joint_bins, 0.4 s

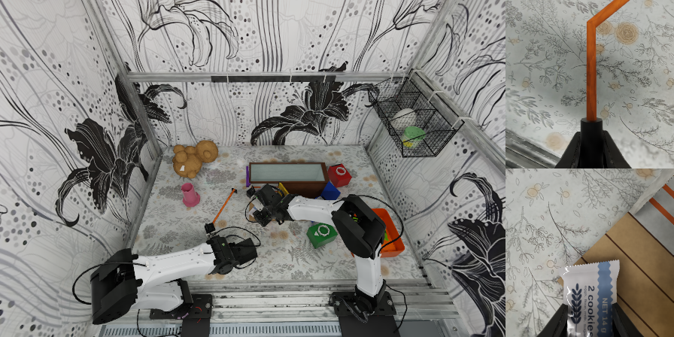R joints 47 114 73 -19 2 2, 325 35 40, 36 34 -87, 69 -72 1, 40. L joints -65 70 39 -59 -28 -89, 147 189 79, 44 22 -87, 41 -91 -2, 17. Camera -146 69 908, 64 -1 -77, -2 -100 0

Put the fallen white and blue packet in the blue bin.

128 127 127 131 128 128 109 128 128 128 128 128 128 0
